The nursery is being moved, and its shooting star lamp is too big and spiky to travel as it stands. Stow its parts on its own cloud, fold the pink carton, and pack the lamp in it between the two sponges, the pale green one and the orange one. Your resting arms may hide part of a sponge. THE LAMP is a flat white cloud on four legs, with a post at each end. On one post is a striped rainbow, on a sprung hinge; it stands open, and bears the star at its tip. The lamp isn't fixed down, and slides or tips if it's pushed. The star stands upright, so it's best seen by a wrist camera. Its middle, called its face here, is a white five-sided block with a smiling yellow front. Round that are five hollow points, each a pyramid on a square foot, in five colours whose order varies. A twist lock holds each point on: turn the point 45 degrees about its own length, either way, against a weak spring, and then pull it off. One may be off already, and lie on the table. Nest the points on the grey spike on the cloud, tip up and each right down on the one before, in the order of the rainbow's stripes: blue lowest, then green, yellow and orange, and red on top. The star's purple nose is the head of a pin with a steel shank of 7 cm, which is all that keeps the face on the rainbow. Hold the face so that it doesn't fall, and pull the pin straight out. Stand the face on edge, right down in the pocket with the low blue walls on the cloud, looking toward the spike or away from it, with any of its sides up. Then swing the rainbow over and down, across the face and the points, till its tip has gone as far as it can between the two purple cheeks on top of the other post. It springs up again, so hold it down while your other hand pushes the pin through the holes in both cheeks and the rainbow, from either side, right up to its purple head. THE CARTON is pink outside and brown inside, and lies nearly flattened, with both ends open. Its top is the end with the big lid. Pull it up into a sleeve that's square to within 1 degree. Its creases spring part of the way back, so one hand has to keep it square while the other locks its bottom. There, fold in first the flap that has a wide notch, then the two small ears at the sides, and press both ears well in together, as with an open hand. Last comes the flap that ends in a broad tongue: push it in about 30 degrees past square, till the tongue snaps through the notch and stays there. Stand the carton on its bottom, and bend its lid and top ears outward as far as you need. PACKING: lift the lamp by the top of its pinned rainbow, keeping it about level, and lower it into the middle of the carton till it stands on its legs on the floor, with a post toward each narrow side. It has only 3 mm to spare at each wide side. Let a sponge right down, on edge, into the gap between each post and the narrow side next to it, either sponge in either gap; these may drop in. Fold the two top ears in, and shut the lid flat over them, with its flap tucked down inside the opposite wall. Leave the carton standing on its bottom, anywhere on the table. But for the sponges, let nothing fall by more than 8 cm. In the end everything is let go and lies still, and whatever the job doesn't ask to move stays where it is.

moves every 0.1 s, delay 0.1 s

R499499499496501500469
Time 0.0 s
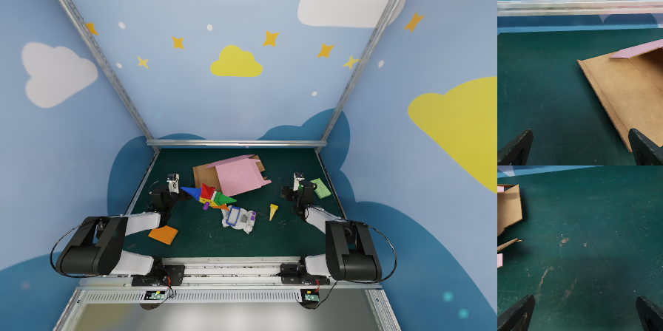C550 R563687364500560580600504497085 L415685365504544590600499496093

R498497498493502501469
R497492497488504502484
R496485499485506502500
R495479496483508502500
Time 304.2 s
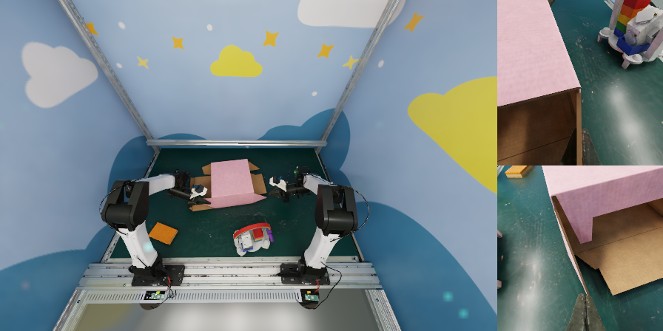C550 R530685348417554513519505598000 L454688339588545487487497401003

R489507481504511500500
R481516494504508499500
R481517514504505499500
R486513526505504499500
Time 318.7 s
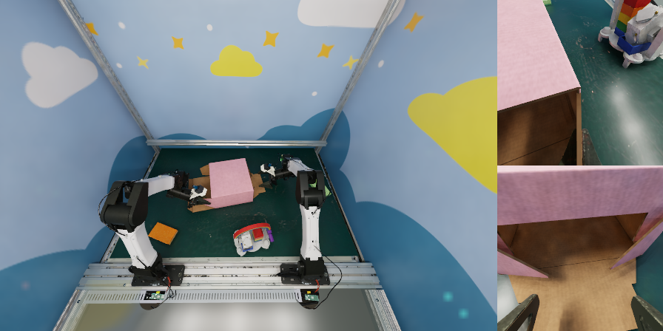C550 R521692382409542499498497600079 L454688339588545488487499401003

R532499487496500494484 L498500500501500495498
R529499489497500494484 L499500499501500495498
R528502487498501492484 L498500500500500494498
R524504485499501491484 L498500500500500493498
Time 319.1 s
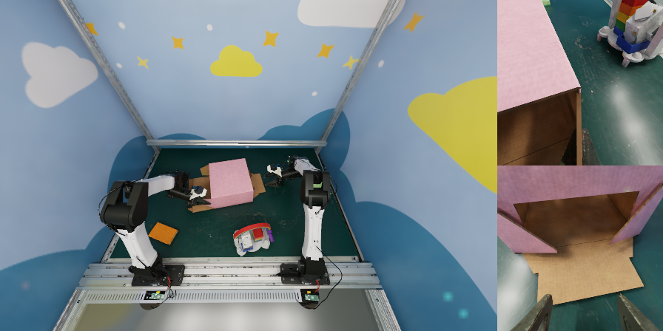C550 R530693381411546500500498600053 L454688339589545488486500401003

R519504482499500490484 L498500500500500492498
R513497486501499492484 L498499500500500493498
R511492490503499492484 L499499500499499494498
R510492491504500493485 L499500500499499495498
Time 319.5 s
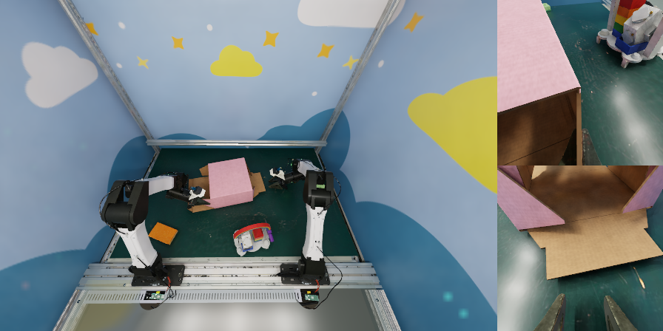C550 R534697377415552499500501600028 L453688339590542488486502401003

R510494489503500492492 L499500500499499495498
R510495490502500492500 L499500500499499494498
R509495492502500493500 L498500500499499494498
R509496491502501493500 L498500500499499494498
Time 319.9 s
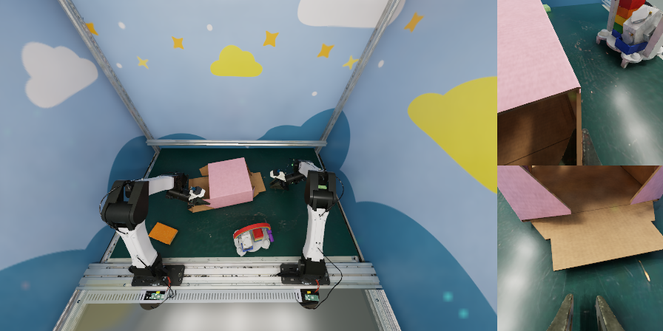C550 R535698375418557500499499600020 L453688339591541488486502401003

R508495491501501494500 L499500500499499494498
R507493493501501495500 L499499500499499495498
R506491497501501496500 L499499500499499495498
R505491496500501497500 L499499500499499495498
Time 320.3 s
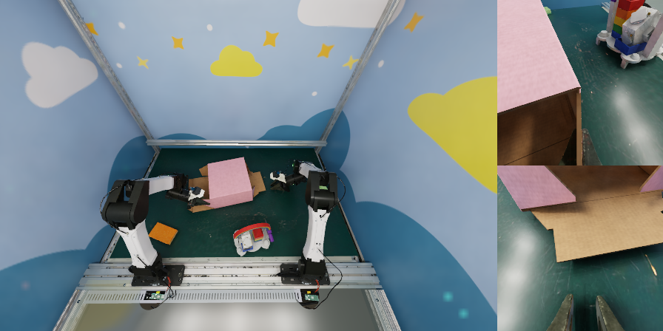C550 R536699374420560501499497600020 L453688338591540488486503401003

R505490495 L499499500498499495498
R504490495 L499499500498499495498
R504490495 L499499501498499496498
R504490495 L500499501498499496498
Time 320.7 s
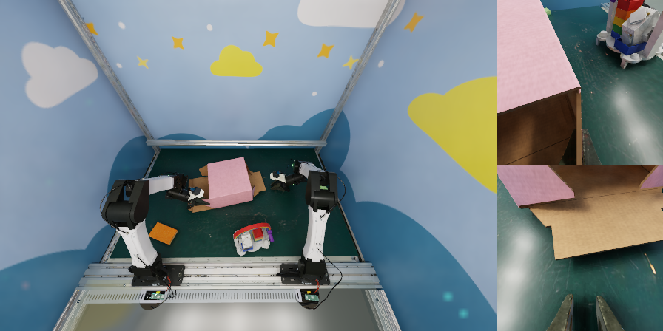C550 R536700374420560501499497600020 L453688338591539488486503401003

R504490495 L500499501498499496498
R504490495 L500499501498499496498
R503490496 L500499501498499496498
R502493496 L500499501498499496498
